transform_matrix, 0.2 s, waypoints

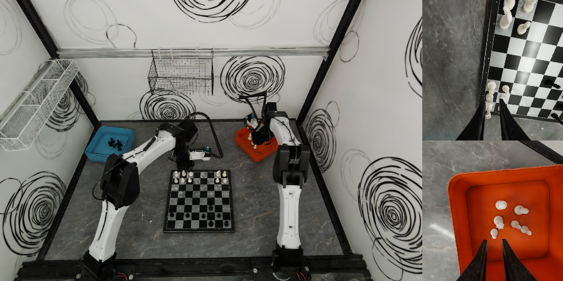R 551 -301 60, 30 17 -94, 49 -87 -1, 23. L 390 28 81, 3 -17 -98, -99 -16 0, 23. Camera -135 -55 896, 64 -2 -77, -2 -100 0
right matrix: 0.820 0.490 0.297 0.551 0.458 -0.872 0.175 -0.301 0.345 -0.007 -0.939 0.060; gripper: 0.023
left matrix: 0.155 -0.988 0.025 0.390 -0.972 -0.157 -0.173 0.028 0.175 0.003 -0.985 0.081; gripper: 0.023

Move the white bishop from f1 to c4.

right matrix: 0.819 0.490 0.298 0.551 0.458 -0.871 0.177 -0.301 0.346 -0.008 -0.938 0.061
left matrix: 0.157 -0.987 0.027 0.393 -0.972 -0.159 -0.173 0.024 0.175 0.001 -0.985 0.070
